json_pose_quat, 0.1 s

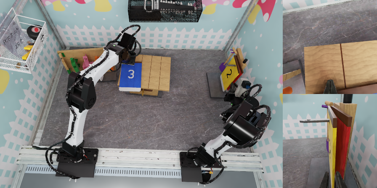R 359 -485 152, 99 -9 -11, -9 -100 0, 11. L 518 78 146, 55 -8 -83, -17 -99 -2, 0. Camera -139 -19 922, 48 2 -87, 4 -100 0
{"right": {"position": [0.359, -0.485, 0.152], "rotation": [0.031, 0.744, -0.033, 0.667], "gripper": 0.011}, "left": {"position": [0.518, 0.078, 0.146], "rotation": [0.016, 0.953, -0.084, 0.291], "gripper": 0.000}}

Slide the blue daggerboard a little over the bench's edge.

{"right": {"position": [0.359, -0.485, 0.151], "rotation": [0.032, 0.743, -0.033, 0.667]}, "left": {"position": [0.517, 0.075, 0.144], "rotation": [0.022, 0.954, -0.085, 0.287]}}
